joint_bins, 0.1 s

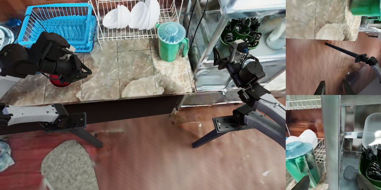R joints 20 37 16 22 10 1, 277 -319 257, 95 32 3, 32 -95 -2, 71. L joints -62 58 84 -80 6 -75, 113 250 311, 25 -54 -81, 24 -77 59, 26. Camera -242 29 930, 39 1 -92, 0 -100 -1

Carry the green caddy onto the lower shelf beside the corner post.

done
